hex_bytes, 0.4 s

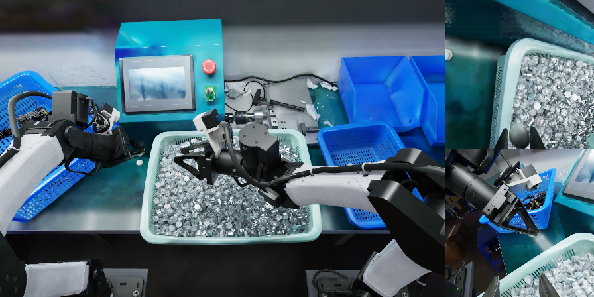R -102 543 335, -95 16 27, 31 43 85, 33. L -228 598 382, 49 78 38, 81 -57 11, 18. Camera 779, -2 84 55, 100 2 0

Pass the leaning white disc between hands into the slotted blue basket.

800800800800800800A24622A4C807574663576D31
